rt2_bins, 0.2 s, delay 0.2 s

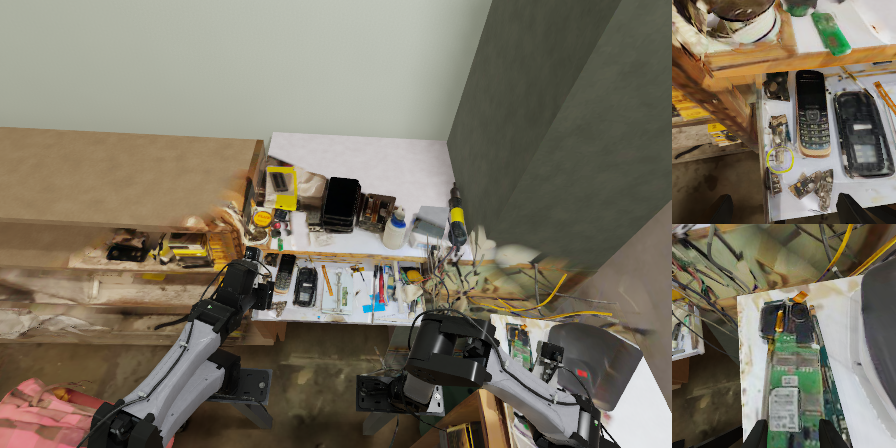R 39 -454 189, 72 -19 -66, -27 -96 -1, 33. L 229 164 131, 66 -7 -75, -11 -99 0, 70. Camera -174 -40 1029, 56 1 -83, 6 -100 3

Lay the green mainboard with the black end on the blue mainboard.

0 128 128 128 128 128 128 194 128 128 128 128 128 128 60
